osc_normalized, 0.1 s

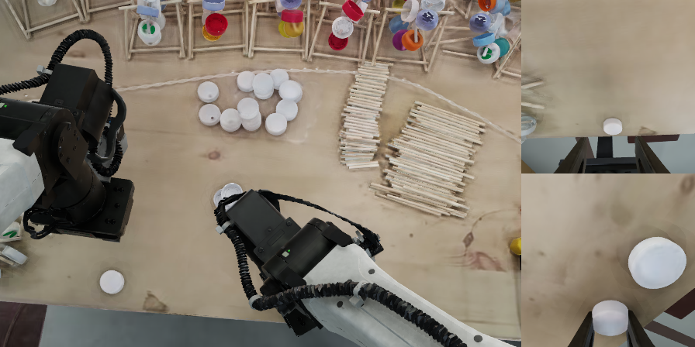R 163 -52 13, -2 -1 -100, -83 -55 2, 28. L 225 201 80, -10 1 -100, -7 -100 0, 43. Camera 107 -9 699, 31 2 -95, 7 -100 0

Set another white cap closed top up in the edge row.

[0.000, 0.000, 0.000, 0.000, 0.000, 0.000, 0.46, 0.000, 0.000, 0.000, 0.000, 0.000, 0.000, 0.09]
